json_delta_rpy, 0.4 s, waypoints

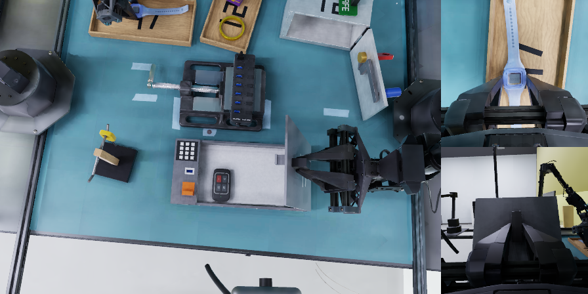R -153 -128 212, -3 94 34, 100 3 -1, 14. L 233 256 21, 3 -45 -89, -100 -6 0, 34. Camera -250 14 790, 20 1 -98, 8 -100 1

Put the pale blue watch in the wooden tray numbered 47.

{"right": {"position": {"x": 0.0, "y": -0.2, "z": 0.1}, "grip": 0.11}, "left": {"position": {"x": -0.7, "y": 1.2, "z": -0.5}, "rotation": {"roll": 0.5, "pitch": 0.1, "yaw": 0.0}, "grip": 0.65}}
